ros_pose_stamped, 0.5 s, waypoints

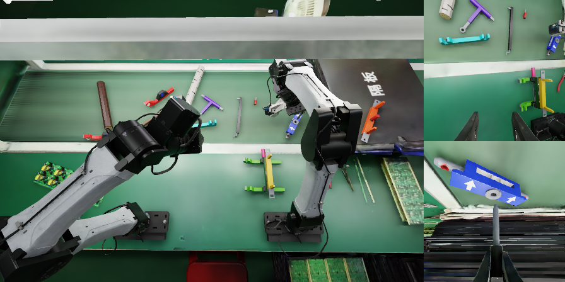R 404 -331 123, -1 -65 -76, 100 -1 0, 14. L 224 64 250, 42 -31 -86, -6 -95 31, 39. Camera 3 5 773, 38 2 -92, 1 -100 -2
right_pose: {position: {x: 0.4037, y: -0.3305, z: 0.1230}, orientation: {x: 0.666, y: 0.661, z: -0.247, w: 0.243}}
right_gripper: {position: 0.0140}
left_pose: {position: {x: 0.2242, y: 0.0644, z: 0.2496}, orientation: {x: 0.964, y: 0.004, z: 0.215, w: 0.159}}
left_gripper: {position: 0.0388}

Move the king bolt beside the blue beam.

right_pose: {position: {x: 0.4050, y: -0.3184, z: 0.1278}, orientation: {x: 0.755, y: 0.599, z: -0.155, w: 0.217}}
right_gripper: {position: 0.0000}
left_pose: {position: {x: 0.2243, y: 0.0643, z: 0.2497}, orientation: {x: 0.963, y: 0.004, z: 0.215, w: 0.160}}
left_gripper: {position: 0.0395}
